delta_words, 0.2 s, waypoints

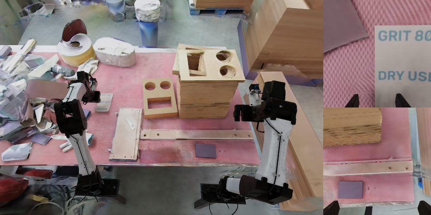R 372 669 396, 4 89 45, 100 -2 -5, 95. L -405 931 648, 1 96 28, 100 0 -4, 44. Camera 954, 1 84 54, 100 -1 0

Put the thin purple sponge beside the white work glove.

L right 25 up 75 near 17 cw 4 tipright 1 open 1
